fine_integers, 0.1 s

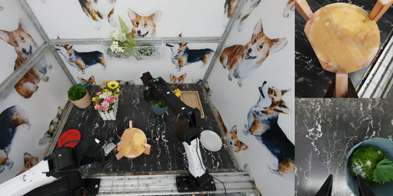R 465 -88 154, 40 3 -92, 8 -100 0, 40. L 134 109 146, 36 -51 -78, -81 -58 1, 15. Camera -60 -50 794, 64 -1 -77, -2 -100 0
46534,-8811,15444,-30624,-1173,-6360,4001,13367,10892,14640,24046,-12304,8418,1546

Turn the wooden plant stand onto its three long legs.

46536,-8810,15448,-30623,-1173,-6362,4038,13501,10608,13844,23912,-12014,8548,0
